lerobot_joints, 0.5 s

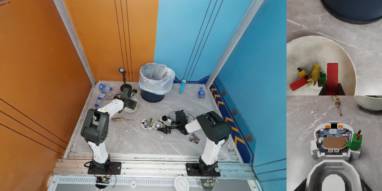R joints 22 110 33 36 -52 -32, 283 -50 20, 14 90 -41, 99 -17 -2, 62. L joints -17 104 71 -22 5 7, 434 155 86, 51 -25 -82, -44 -90 1, 13. Camera -119 75 865, 64 0 -77, 1 -100 1
{"right_j1.pos": 21.8, "right_j2.pos": 109.6, "right_j3.pos": 32.6, "right_j4.pos": 36.2, "right_j5.pos": -51.7, "right_j6.pos": -32.5, "right_grip.pos": 67, "left_j1.pos": -17.3, "left_j2.pos": 103.8, "left_j3.pos": 70.9, "left_j4.pos": -22.4, "left_j5.pos": 5.3, "left_j6.pos": 6.9, "left_grip.pos": 14}

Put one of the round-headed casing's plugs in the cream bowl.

{"right_j1.pos": 21.1, "right_j2.pos": 110.0, "right_j3.pos": 32.5, "right_j4.pos": 34.0, "right_j5.pos": -48.8, "right_j6.pos": -32.0, "right_grip.pos": 22, "left_j1.pos": -14.9, "left_j2.pos": 107.6, "left_j3.pos": 72.3, "left_j4.pos": -17.0, "left_j5.pos": 9.3, "left_j6.pos": 11.6, "left_grip.pos": 0}
